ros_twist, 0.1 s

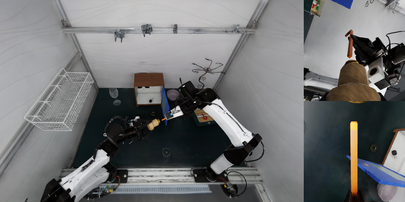R 272 -78 281, 21 39 -90, 82 43 38, 6. L 197 64 284, 36 -93 5, 34 18 92, 54. Camera -130 65 883, 64 -1 -77, -1 -100 1

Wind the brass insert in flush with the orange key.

right_twist: {linear: {x: 0.000, y: 0.000, z: 0.000}, angular: {x: 0.00, y: 0.00, z: 0.00}}
right_gripper: {position: 0.000}
left_twist: {linear: {x: 0.000, y: 0.000, z: 0.000}, angular: {x: 0.00, y: 0.00, z: 0.00}}
left_gripper: {position: 0.013}
